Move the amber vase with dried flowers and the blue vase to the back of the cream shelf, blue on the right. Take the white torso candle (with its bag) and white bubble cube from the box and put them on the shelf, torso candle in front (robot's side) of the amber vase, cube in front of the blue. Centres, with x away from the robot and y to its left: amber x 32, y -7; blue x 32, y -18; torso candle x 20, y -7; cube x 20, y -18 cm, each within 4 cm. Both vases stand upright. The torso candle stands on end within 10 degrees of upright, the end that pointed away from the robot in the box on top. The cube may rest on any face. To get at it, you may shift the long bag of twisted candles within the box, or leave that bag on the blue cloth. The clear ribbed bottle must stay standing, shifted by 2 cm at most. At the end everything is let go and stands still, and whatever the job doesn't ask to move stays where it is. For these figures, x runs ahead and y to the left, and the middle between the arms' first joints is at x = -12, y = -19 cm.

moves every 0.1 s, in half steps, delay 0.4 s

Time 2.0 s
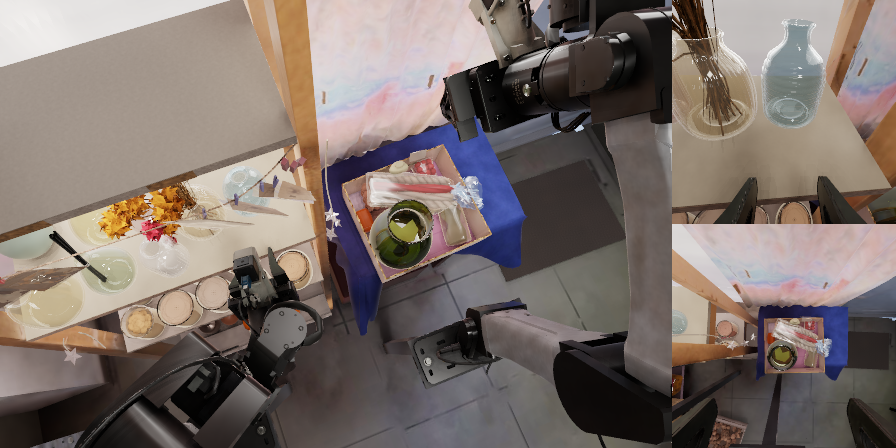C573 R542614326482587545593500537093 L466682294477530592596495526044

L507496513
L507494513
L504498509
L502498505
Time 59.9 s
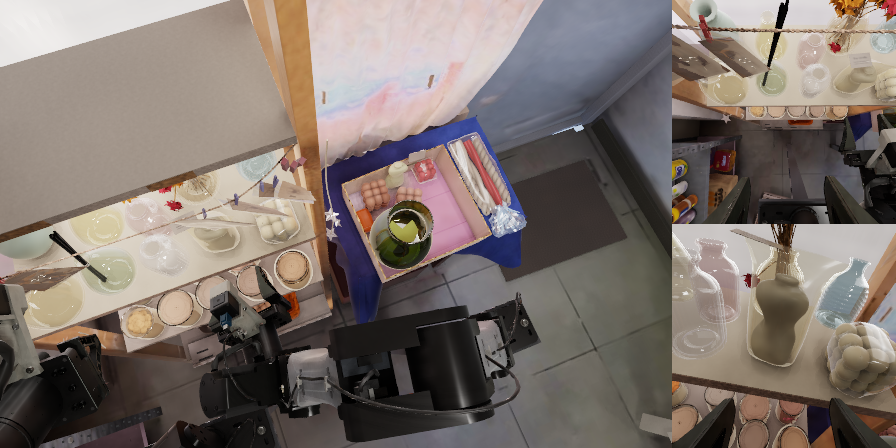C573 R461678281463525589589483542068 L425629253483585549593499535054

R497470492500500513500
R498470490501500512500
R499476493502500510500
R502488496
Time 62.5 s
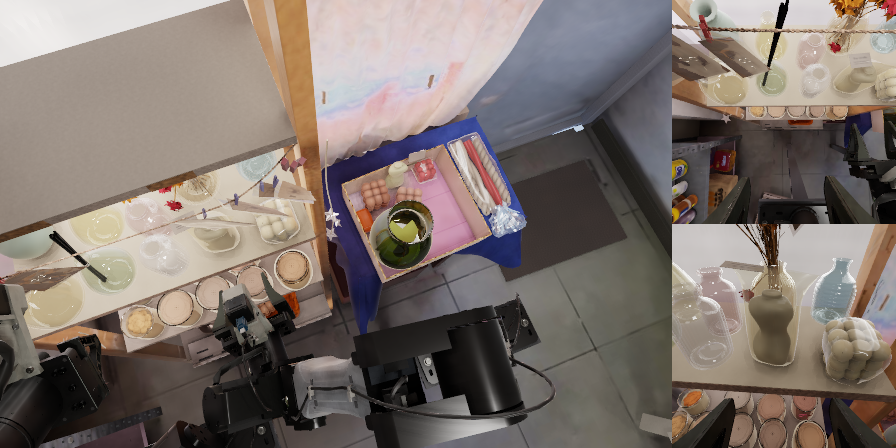C573 R462674278462524589592498540068 L425629253483585549593499535054

done
